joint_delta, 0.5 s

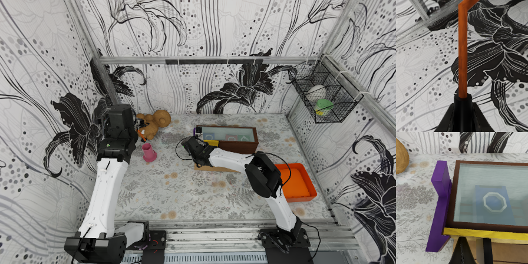R joints 51 127 97 -19 40 37, 431 59 111, 82 -1 -58, -2 -100 -1, 0. L joints -3 69 83 -36 -46 102, 326 409 423, 67 70 -24, -50 18 -85, 17. Camera -146 69 908, 64 -1 -77, -2 -100 0

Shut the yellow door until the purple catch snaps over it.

R500500501495511503500 L500500500500500500483
